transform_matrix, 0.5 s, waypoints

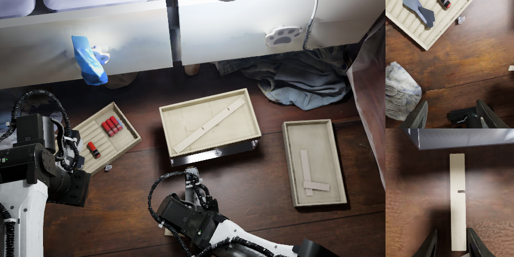R 263 5 14, 44 2 -90, 2 -100 -1, 39. L 306 266 180, -1 0 -100, -26 -97 0, 60. Camera 143 26 967, 32 -5 -95, -14 -99 0
right matrix: 0.896 0.018 0.443 0.263 0.010 -1.000 0.021 0.005 0.443 -0.014 -0.896 0.014; gripper: 0.039
left matrix: 0.966 -0.258 -0.006 0.306 -0.258 -0.966 0.000 0.266 -0.006 0.002 -1.000 0.180; gripper: 0.060

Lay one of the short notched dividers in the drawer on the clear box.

right matrix: 0.912 0.021 0.410 0.254 0.024 -1.000 -0.003 -0.004 0.409 0.012 -0.912 -0.006; gripper: 0.024
left matrix: 0.964 -0.266 -0.007 0.306 -0.266 -0.964 0.000 0.265 -0.007 0.002 -1.000 0.180
